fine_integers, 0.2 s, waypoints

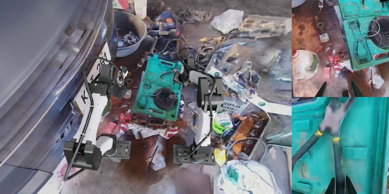R 490 -128 337, 41 32 -85, -14 -90 -41, 13. L 266 187 532, 52 -21 -83, -37 -93 0, 31. Camera -186 33 1276, 49 3 -87, 8 -100 1
48963,-12770,33656,-26870,3139,-5370,1299,26630,18705,53180,28516,-5432,8675,3113

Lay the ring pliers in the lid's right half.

48226,-12813,32796,-26990,3202,-5054,0,26639,18681,52941,28522,-5418,8579,3192
